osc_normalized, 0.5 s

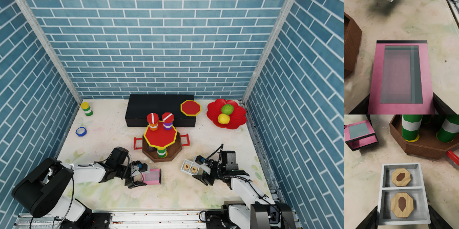R 207 -188 63, 36 70 -62, 90 -43 3, 62. L 188 70 33, 3 -76 -65, -100 -3 -1, 70. Camera -120 -52 890, 64 -2 -77, -1 -100 1

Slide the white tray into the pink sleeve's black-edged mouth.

[-0.106, 0.397, -0.151, -0.034, 0.062, 0.470, -0.07, -0.001, 0.004, -0.006, 0.004, 0.004, 0.011, -0.25]
